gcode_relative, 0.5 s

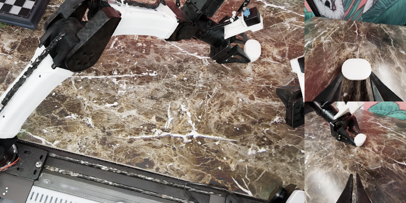R 281 -289 67, 61 52 -60, 61 -79 -7, 5. L 407 -200 24, 7 -87 -49, -99 -12 6, 57. Camera -94 -70 700, 40 10 -91, 23 -97 0

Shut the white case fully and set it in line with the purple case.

T1 G91 G1 X1.3 Y-0.5 Z0.8 A-0.1 B-0.3 C0.0 S5.3
T2 G91 G1 X15.2 Y-5.1 Z-12.5 A0.1 B0.0 C2.2 S53.5
